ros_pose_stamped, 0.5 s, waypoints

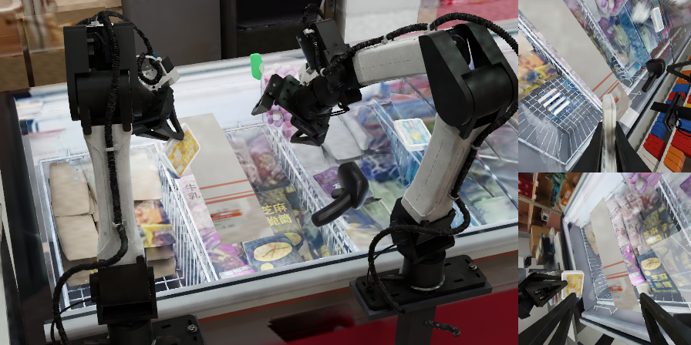R 335 -99 558, 58 41 -71, -26 -73 -63, 85. L 377 76 543, 5 -60 -80, -58 -67 46, 15. Camera -874 312 1351, 78 -25 -58, -30 -95 0
right_pose: {position: {x: 0.3351, y: -0.0995, z: 0.5580}, orientation: {x: -0.896, y: 0.226, z: -0.250, w: 0.289}}
right_gripper: {position: 0.0850}
left_pose: {position: {x: 0.3765, y: 0.0757, z: 0.5425}, orientation: {x: 0.906, y: -0.282, z: 0.120, w: 0.293}}
left_gripper: {position: 0.0149}

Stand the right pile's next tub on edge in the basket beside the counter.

right_pose: {position: {x: 0.3388, y: -0.1683, z: 0.5588}, orientation: {x: -0.929, y: 0.169, z: -0.243, w: 0.222}}
right_gripper: {position: 0.0859}
left_pose: {position: {x: 0.3870, y: 0.1031, z: 0.5276}, orientation: {x: 0.877, y: -0.395, z: 0.135, w: 0.240}}
left_gripper: {position: 0.0127}
